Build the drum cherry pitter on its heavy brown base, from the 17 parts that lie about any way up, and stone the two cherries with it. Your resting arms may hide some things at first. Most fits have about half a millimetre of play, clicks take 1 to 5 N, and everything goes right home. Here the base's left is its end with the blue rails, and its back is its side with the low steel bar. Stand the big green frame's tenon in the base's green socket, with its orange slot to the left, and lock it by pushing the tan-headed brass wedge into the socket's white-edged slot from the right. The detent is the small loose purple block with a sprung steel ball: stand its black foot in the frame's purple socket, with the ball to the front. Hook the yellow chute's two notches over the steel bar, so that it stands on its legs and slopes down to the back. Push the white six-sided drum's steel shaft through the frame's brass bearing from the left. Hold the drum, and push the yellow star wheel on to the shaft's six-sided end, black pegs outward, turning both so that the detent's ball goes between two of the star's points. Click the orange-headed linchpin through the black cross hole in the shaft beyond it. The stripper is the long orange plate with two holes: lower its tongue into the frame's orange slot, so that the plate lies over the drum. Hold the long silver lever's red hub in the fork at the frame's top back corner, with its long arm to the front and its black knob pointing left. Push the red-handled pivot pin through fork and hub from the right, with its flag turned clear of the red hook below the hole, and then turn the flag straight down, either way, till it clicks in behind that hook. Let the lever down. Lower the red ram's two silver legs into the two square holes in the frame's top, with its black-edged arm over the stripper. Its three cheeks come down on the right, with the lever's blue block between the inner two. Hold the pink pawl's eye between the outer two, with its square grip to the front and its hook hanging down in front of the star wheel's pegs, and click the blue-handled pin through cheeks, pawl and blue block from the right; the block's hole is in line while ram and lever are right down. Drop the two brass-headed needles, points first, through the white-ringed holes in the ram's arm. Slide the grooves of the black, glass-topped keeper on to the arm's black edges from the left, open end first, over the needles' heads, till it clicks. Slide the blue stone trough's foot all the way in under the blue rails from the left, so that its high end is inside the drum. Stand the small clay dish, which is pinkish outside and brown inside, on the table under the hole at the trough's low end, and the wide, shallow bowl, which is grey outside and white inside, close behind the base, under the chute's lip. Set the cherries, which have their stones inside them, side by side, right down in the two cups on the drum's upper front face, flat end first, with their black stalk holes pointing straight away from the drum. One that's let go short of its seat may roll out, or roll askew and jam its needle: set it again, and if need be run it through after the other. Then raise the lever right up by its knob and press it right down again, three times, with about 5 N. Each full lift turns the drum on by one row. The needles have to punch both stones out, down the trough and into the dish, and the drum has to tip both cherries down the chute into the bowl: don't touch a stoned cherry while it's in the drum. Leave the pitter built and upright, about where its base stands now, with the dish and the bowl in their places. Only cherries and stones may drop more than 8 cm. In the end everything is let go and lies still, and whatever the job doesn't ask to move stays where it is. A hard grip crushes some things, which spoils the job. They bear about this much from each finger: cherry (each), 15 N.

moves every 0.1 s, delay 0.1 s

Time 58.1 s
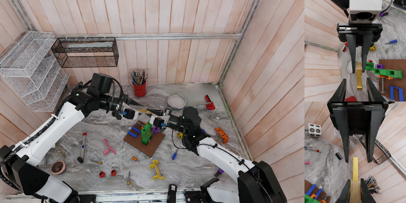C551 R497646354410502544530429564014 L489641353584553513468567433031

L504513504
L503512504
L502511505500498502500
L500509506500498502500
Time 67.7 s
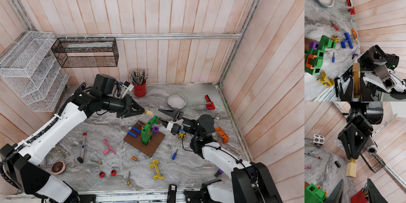C551 R508645349406487531531426560035 L490644351587549510549413501008

R500511504493500499500 L498508508451470494492
R501511504493500499500 L498508509457473495492
R501511504493500499500 L498508509461476495492
R500511504493500499500 L497508509470481497492
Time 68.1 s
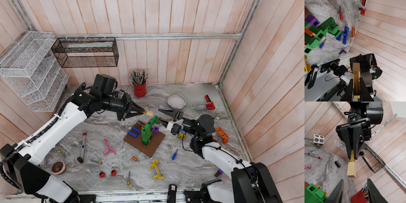C551 R508645349406487531531426560035 L490644350587548510538421548008

R500511504493500499500 L497509509478485498492
R501511504493500499500 L498509509486490499492
R501511504493500499500 L498509509492493500492
R500511504493500499500 L498509509495495501492
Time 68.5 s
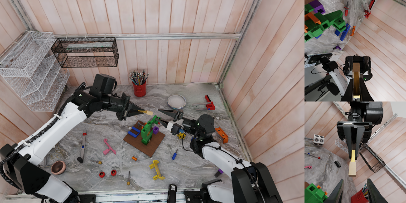C551 R508645349406487531531426560035 L490644351587547511530429564008

R500511504493500499500 L498509509497496501492
R501511504493500499500 L498510509498496501492
R501511504493500499500 L498510509498497501492
R500511504493500499500 L498510509499497501492
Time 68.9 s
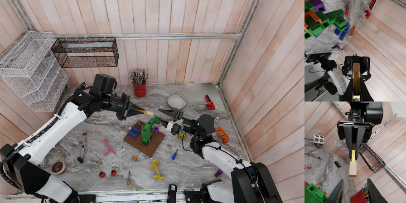C551 R508645349406487531531426560035 L490644351587547511529430565008

R500511504493500499500 L497510508499497502492
R500511504493500499500 L497510508499497502492
R501511504493500499500 L497510508499497502492
R501511504493500499500 L497510508499497502492
R500511503494500499500 L497510508499497502492
R500511503494500499500 L498510508499497502492
R500511503494500499500 L498510507499498502492
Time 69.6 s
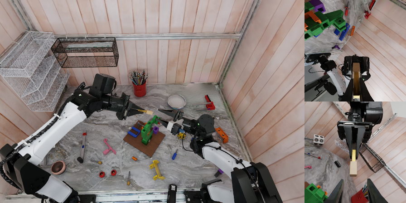C551 R508645349406487532531426560035 L489644351587547512529430566008

R500511503494500499500 L499509505
R500511503494500499500 L499507504
R500511503494500499500 L499506503
R500510503494500499500 L499506503
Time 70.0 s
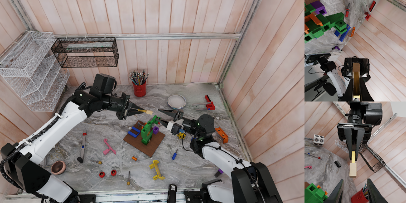C551 R508645349406487532531427561035 L489645352587548512529431566008

R500509503495500499500 L499505503
R500505502497500500500 L500505503
R500503501 L500505502
R501502501 L500504502
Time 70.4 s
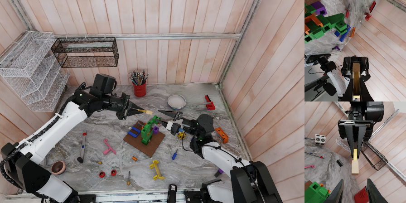C551 R508647350406489532530429564035 L489645352587548512529431566008

L500504502
L500504502
L500504502
L500504502
R493498504501502500500 L500504502
R487496508501503499500 L500504502
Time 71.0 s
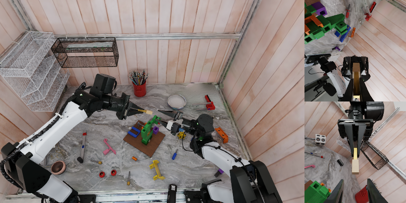C551 R508648350406489533530430565035 L489645352587548512529431566008

R487495510501504499500 L500503501
R486491510502504499500
R487489510503504500500
R487489508504503500500
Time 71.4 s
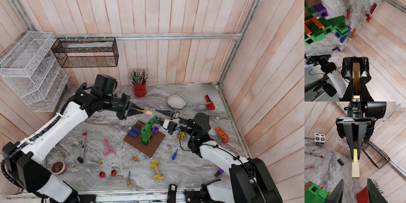C551 R504648352407491534531431566035 L489646353586549513529431567008

R488490507504502500500
R492490506504502500500
R492490504504501500500
R490490503504500500500
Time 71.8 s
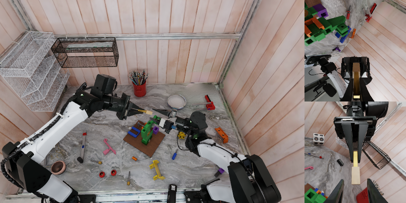C551 R502648353407491535531431566035 L489646353586549513529431567008

R488490502504499500500
R490491502504500500500
R494490502504501500500
R496490502504501500500
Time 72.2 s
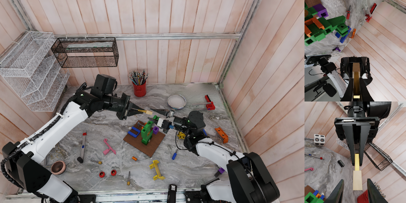C551 R500648353406491533530431566035 L489646353586549513529431567008

R497490503504501500500
R497490502504501501500
R497489502504501501500
R497490502504501501500
R497490502504501501500
R497490502504501501500
R497489502504501501500
R497489501504501501500
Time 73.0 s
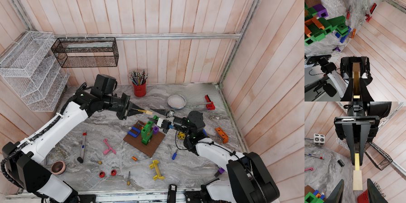C551 R500648353406491534531432566035 L489646353586549513529431567008

R497490501504500501500
R497491501504500500500
R498491501504500500500
R498491501504500500500
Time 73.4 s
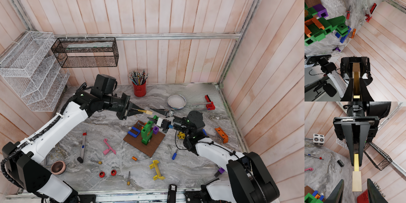C551 R500648353406491534531431566035 L489646353586549513529431567008

R498492500504500500500
R498493500504500500500
R498492500503500500500
R498492500503500500500
R498493501503500500500
R498492500503500500500
R498492500503500500500
R498492501503500500500
R498492500503500500500
R498493500503500500500
R498493500503500500500
R498493500503500500500
R498493500503500500500
R498493500503500500500
R498494500
R499496500
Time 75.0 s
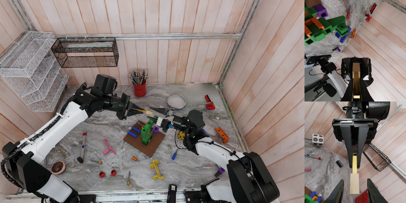C551 R499646353406490534531430564035 L489646353586549513529431567008

R499498500
hold
hold
hold
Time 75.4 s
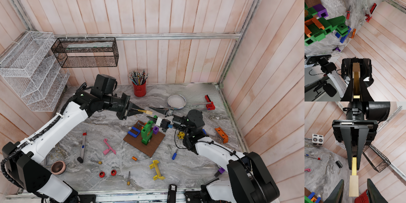C551 R499646353406490534531429564035 L489646353586549513529431567008

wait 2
R501499500500500501464
R501499500500500500464
R501499500501500501485
R501498501501501501487
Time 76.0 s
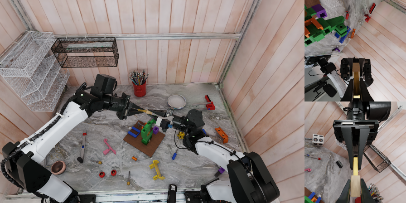C551 R499646353406490533530430564014 L489646353586548513529431566008

R501498501501501501487
R501498501501501501487
R501498501
R501498501
R501498501
R501498500
R501498501
hold
R501498500
R501498500
hold
R501498500
R501498501
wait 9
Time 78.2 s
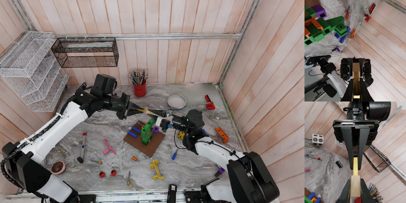C551 R499646353406490533530429564014 L489646353586549513529431566008

hold
hold
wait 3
L500501500499500500516
L500501500500500500516
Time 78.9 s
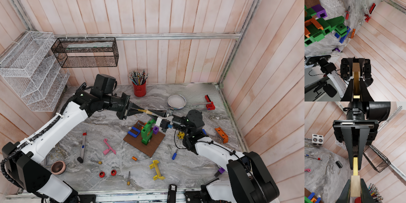C551 R499646353406490534531429564014 L489646353586549513529431566010

L494498499500500500514
R499502498 L489493500
R499502498 L483489499
R500503499 L480487500
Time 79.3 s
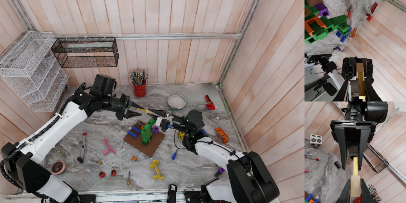C551 R498645353406488533531429563014 L487646352586549511529432568024

R501503500 L482486500
R501504501 L483486499503500499500
R501505501 L484484498504501499500
R502505502497501499490 L484484498504501499500
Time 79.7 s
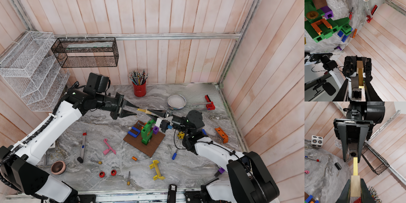C551 R498645352406488532531428562014 L482644351586550512529433569024

R502505503497501499490 L485484499504501499500
R501508501496499498490 L492483501506502498500
R500510499495498497490 L498482503507502497500
R499510498495497497490 L501483504508502496500
